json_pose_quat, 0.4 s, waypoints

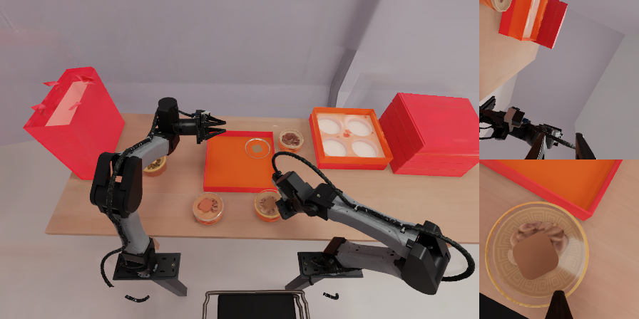R 182 -153 94, 37 18 -91, 48 -88 2, 0. L 393 61 264, 6 -100 -4, 37 -2 93, 27. Camera -177 27 909, 56 -3 -83, -1 -100 3
{"right": {"position": [0.182, -0.153, 0.094], "rotation": [0.044, -0.946, -0.244, -0.208], "gripper": 0.000}, "left": {"position": [0.393, 0.061, 0.264], "rotation": [0.683, 0.705, 0.158, -0.111], "gripper": 0.027}}

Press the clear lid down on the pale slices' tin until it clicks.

{"right": {"position": [0.191, -0.150, 0.086], "rotation": [0.046, -0.945, -0.245, -0.210], "gripper": 0.001}, "left": {"gripper": 0.028}}
